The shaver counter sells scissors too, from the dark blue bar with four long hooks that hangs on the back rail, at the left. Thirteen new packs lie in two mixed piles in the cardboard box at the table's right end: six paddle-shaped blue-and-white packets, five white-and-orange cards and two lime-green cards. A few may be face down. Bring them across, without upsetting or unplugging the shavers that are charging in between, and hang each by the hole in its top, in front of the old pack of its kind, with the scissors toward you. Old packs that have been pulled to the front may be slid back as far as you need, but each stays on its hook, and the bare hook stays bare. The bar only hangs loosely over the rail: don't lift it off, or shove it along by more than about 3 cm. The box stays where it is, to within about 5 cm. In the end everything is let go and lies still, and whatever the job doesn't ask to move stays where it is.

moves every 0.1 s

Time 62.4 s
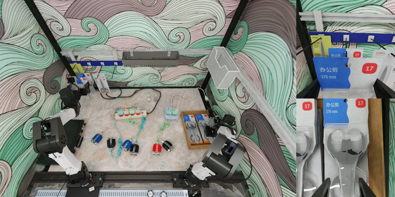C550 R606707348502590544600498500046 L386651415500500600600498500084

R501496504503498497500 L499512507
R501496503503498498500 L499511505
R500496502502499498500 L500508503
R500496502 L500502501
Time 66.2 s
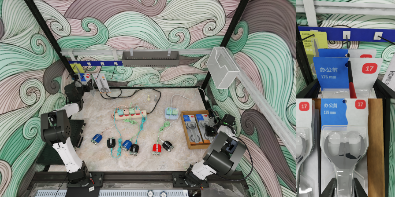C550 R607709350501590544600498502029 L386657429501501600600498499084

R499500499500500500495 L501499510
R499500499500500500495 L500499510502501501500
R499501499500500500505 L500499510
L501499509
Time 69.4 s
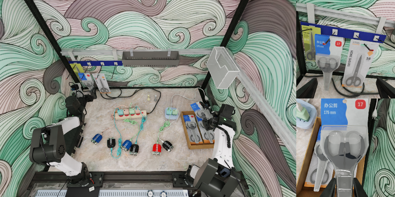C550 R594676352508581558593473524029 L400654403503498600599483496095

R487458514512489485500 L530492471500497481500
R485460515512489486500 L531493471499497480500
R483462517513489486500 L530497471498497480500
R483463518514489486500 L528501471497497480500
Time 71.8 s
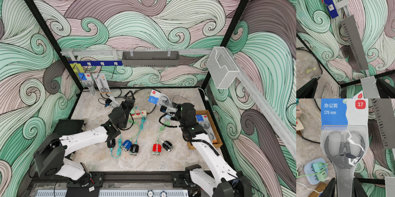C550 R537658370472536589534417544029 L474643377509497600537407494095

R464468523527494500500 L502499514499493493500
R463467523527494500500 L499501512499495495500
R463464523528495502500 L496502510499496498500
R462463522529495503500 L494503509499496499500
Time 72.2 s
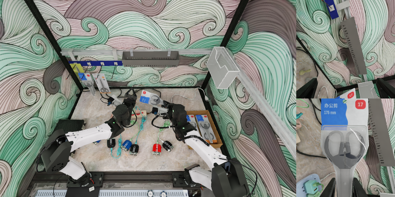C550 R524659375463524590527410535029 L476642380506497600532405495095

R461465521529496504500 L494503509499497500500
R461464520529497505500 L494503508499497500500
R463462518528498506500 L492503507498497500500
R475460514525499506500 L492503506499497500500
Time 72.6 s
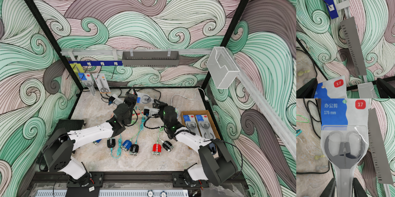C550 R511661380457513589523406525029 L476642381505496600532405495095

R480457512523500507500 L492504505498497500500
R483455512523501508500 L492506505498497501500
R481458511521501508500 L492505504498497501500
R483460510519501508500 L492505504498497502500
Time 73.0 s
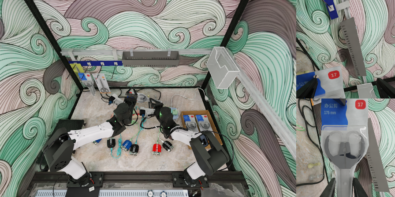C550 R504661382453503588522404515029 L476641382504496600531405495095

R488460509518502508500 L492505504498498502500
R491460508517502508500 L493505503498498501500
R494462507515502508500 L496505502
R493464506514502508500 L498504501
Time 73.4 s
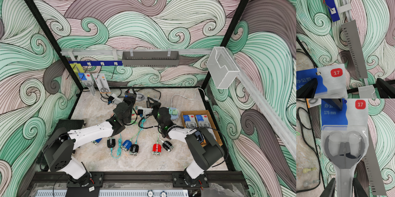C550 R501660384452497588523403510029 L474642383502497600531405496095

R492464506513501508500 L499503500
R491466506513501507500
R492468506512501507500
R494469505512502507500
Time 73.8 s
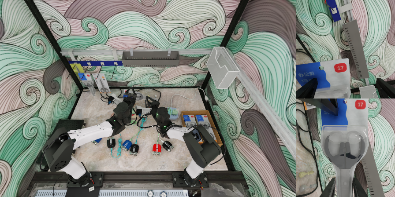C550 R498659384451494587524403507029 L474643383502498600532405497095

R497469504511502507500
R499469504510502507500
R500469504510502507500
R500470504509502507500
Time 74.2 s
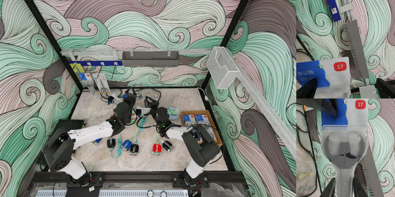C550 R498659384451493587524403506029 L474643383502498600532405497095

R500470504509502507500
R500474503508502506500
R501482501506502505500
R501491500503501503500
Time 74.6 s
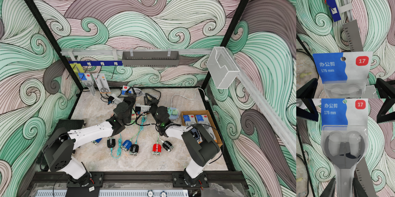C550 R497651386453484587529404498029 L474643383502498600532405497095

R501498500
hold
hold
R500502500
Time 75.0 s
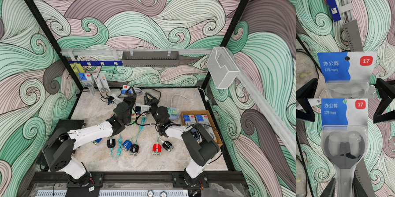C550 R498651385454482587530405497029 L474643383502498600532405497095

hold
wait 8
L501499501
L501500502
L501500504500500499500
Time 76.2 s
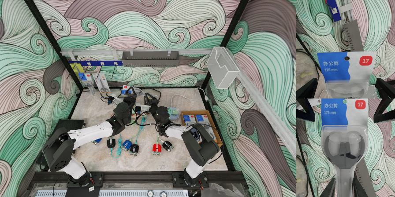C550 R497651386454483587530405497029 L474643383502498600532405497095

L501500506500499498500
L502500508
L503500509
L505500510
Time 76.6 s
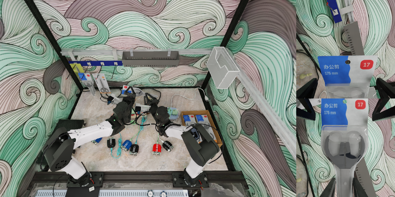C550 R497651386454483587530405497029 L473643384501498600531405498095

L505500510500499500500
L506499508
L505499506
L505500505
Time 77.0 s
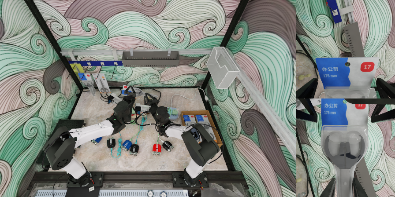C550 R497651386454483587530405497029 L473643385500498600530405498095

L505500505
L505500505
L505500505
L504501504
L502502502
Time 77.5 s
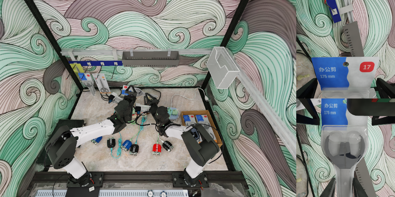C550 R497651386454483587530405497029 L474643386500498600530405498095

L501502501
hold
hold
L500501500500500500495
L500501500500500500495
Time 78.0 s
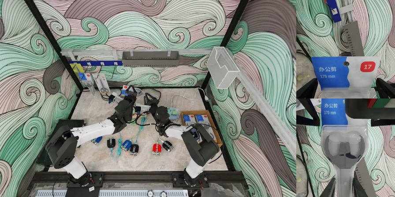C550 R497651386454483587530405497029 L474643386500498600530405498094

L500501500500500500490
L500501500500500500490
L500500500500500500490
L500500500500500500490
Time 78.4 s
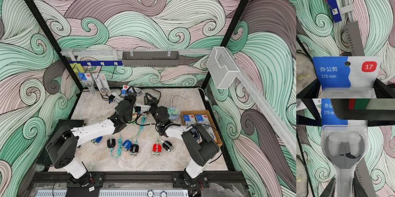C550 R497651386454483587530405497029 L474643387500498600530405498084

L500500499500500500495
L500499499500500500495
L500499500500500500495
L500499500500500500505
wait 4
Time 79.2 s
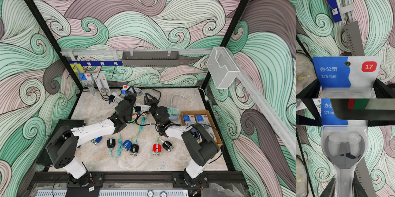C550 R497651386454483587530405497029 L474643387500498600530405498084

R500500500500500500518
R500500499500500500518
R506501494500500500512 L498498504
R511503488 L496495508
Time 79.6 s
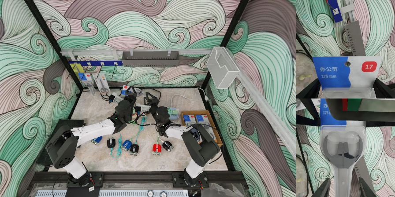C550 R498651385454483587530405498046 L474643387500499600531405499084

R522506480496501500500 L486492514501501504500
R529506476493502500500 L479490518501502508500
R524504484494502500500 L484493513501502507500
R526509489489503500500 L480489508501504511500
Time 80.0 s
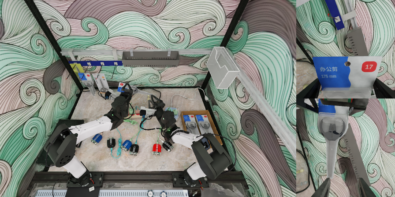C550 R506649377456483588531405498046 L467644393497500600537407501084

R528519493482503498500 L475485505502505515500
R525525494481503497500 L478484502502506514500
R528524494479504498500 L468484500503504516500
R528530494475504498500 L469490498502505520500
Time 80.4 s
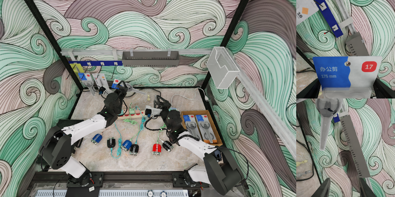C550 R515648375460493591532406507046 L457640396499499600550413500084

R525533496476504498500 L475495497500505518500
R526530495475505499500 L470494499500505520500
R526528494474506500500 L470492499501506521500
R523523495477505500500 L474494498501505519500
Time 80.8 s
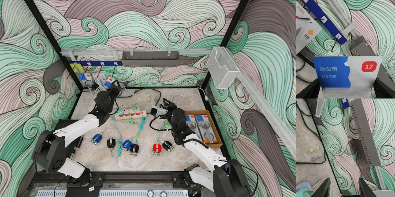C550 R523653373465510593532408522046 L447639398500500600563423500084

R526517494478506501500 L471493498501505520500
R527518493477507502500 L472493498501505521500
R523518494479506502500 L476494497501505519500
R524517492479507503500 L471493497501504520500
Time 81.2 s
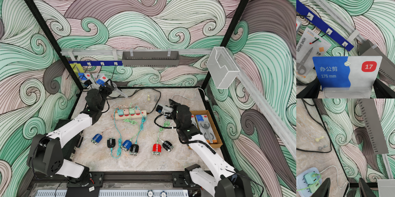C550 R533654371474526593537414535046 L434638400500501600578437501084

R526518490478508503500 L471492497501505522500
R523516491480508503500 L475493497501505519500
R524514490480509504500 L472492497502505520500
R525515489479509505500 L473491498502506521500
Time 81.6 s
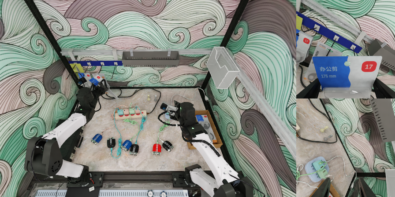C550 R541656369481540590543422544046 L423638401501504600588453501084

R523514490482508504500 L477490497503505519500
R525514489481510505500 L475492497504505520500
R525516488479510506500 L475494497504507523500
R520514490482509505500 L482494497504507519500
